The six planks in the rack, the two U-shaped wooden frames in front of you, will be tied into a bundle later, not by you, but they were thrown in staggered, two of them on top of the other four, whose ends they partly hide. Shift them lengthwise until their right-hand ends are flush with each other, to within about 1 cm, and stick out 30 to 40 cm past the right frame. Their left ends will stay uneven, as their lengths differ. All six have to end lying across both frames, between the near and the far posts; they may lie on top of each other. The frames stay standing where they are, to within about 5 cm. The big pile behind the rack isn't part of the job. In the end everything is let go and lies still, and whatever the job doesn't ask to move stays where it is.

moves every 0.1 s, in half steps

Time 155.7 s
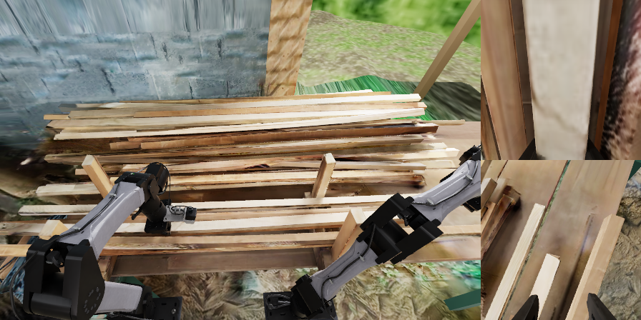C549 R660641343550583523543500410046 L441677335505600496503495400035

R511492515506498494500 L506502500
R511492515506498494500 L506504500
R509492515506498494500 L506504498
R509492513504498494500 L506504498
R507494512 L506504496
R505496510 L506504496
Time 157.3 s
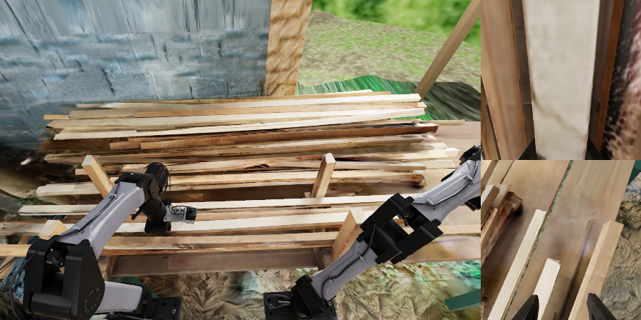C549 R661640343552582525543500410046 L441678335505600496503496400035

R502500504 L506502498
L506502498
L506502498
L506502498
L506502498498502496514
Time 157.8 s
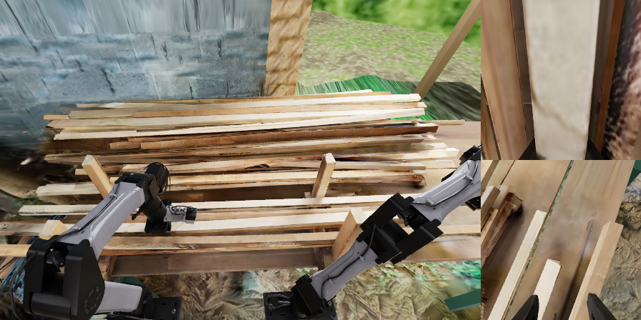C549 R662640344552581525543500410046 L441678335506600496503496400036

L506502498498502496507
L504500498
L500502494
L498502492
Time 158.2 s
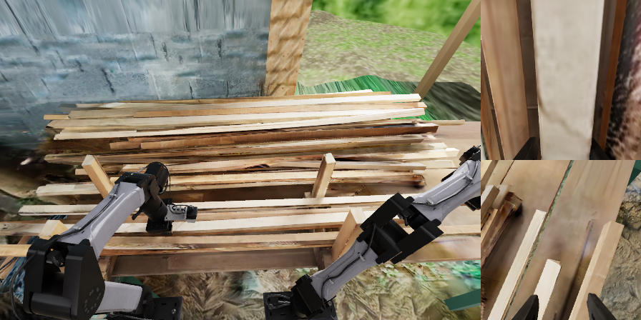C549 R662640344552582525543500410046 L442678336508600497503497400041

L495502490
L495502490
L496474492510502501500
L496446494526502500500
L500424496540500498500
L506414498548500497500
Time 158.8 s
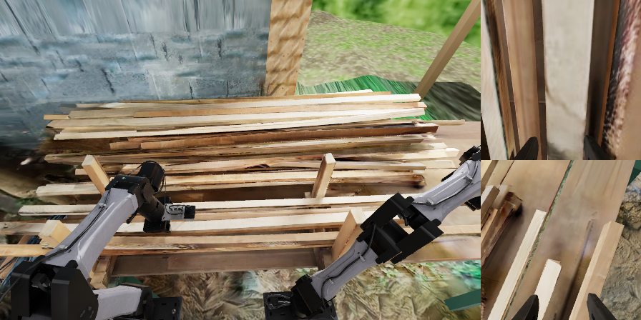C549 R662640344552582525543500410046 L443670336511599511503510401041

L534438498534492494500
L560468498517484491500
L566488502507478490500
L566492502505472488500
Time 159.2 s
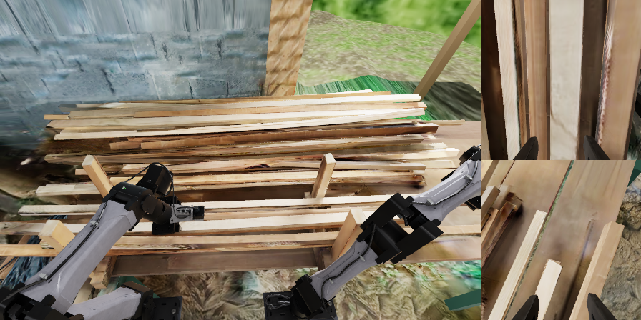C549 R662640344552581525543500410046 L454665334518596520505519402041

L566492502505468486500
L566492500507468486500
L558492492507480490500
L543490489508490494500
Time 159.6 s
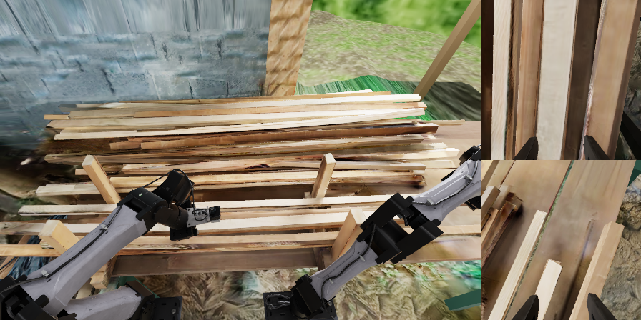C549 R662640344552581525543500410046 L466665331524595519512516402041

L533488488510496497500
L523488491512500499500
L515492491510502501500
L506494496508502503500
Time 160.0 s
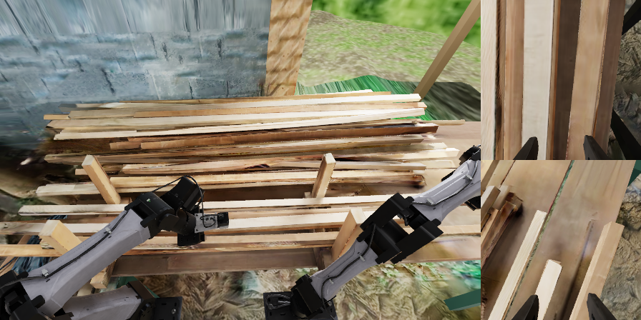C549 R662640344552581525543500410046 L472666327527595517509515402041

L502494498508504503500
L500496498506504504500
L500498496506504506500
L502500494504506506500
